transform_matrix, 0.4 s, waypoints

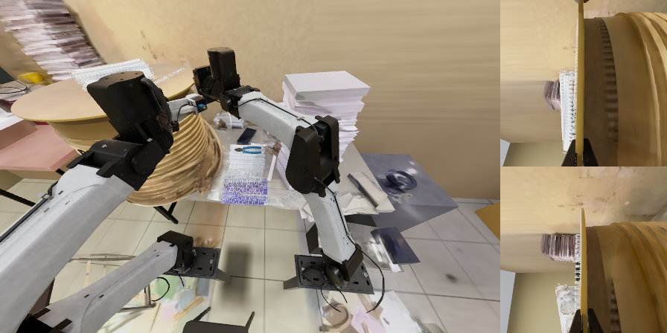R 481 233 403, 67 74 0, -1 1 -100, 5. L 304 281 406, 88 47 -1, -1 1 -100, 5. Camera -66 -4 566, 66 8 -74, 7 -100 -3
right matrix: 0.741 -0.014 0.671 0.481 -0.671 0.008 0.741 0.233 -0.016 -1.000 -0.003 0.403; gripper: 0.005
left matrix: 0.469 -0.013 0.883 0.304 -0.883 0.009 0.469 0.281 -0.014 -1.000 -0.008 0.406; gripper: 0.005

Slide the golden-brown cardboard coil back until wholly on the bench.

right matrix: 0.709 0.006 0.705 0.506 -0.705 0.030 0.709 0.209 -0.017 -1.000 0.025 0.414; gripper: 0.000
left matrix: 0.381 0.025 0.924 0.324 -0.925 0.007 0.381 0.252 0.003 -1.000 0.025 0.416; gripper: 0.000
